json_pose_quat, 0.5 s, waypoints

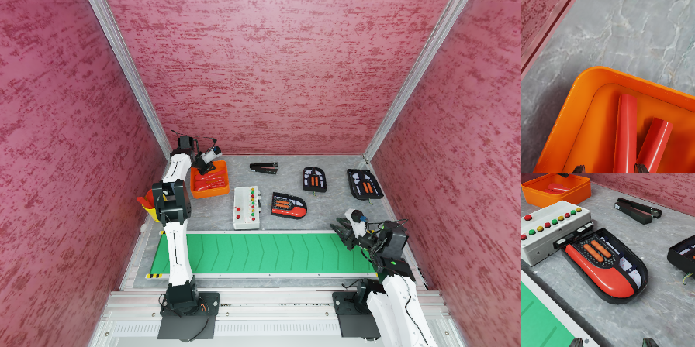R 234 -225 173, 72 62 -32, 66 -75 2, 34. L 592 299 91, 49 -41 -77, -81 -55 -22, 29. Camera -120 67 892, 64 -1 -77, -1 -100 1
{"right": {"position": [0.234, -0.225, 0.173], "rotation": [0.199, -0.757, -0.290, -0.550], "gripper": 0.034}, "left": {"position": [0.592, 0.299, 0.091], "rotation": [0.060, 0.813, -0.472, 0.335], "gripper": 0.029}}

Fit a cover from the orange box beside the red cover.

{"right": {"rotation": [0.198, -0.757, -0.291, -0.551]}, "left": {"position": [0.586, 0.292, 0.076], "rotation": [0.088, 0.796, -0.499, 0.330], "gripper": 0.028}}
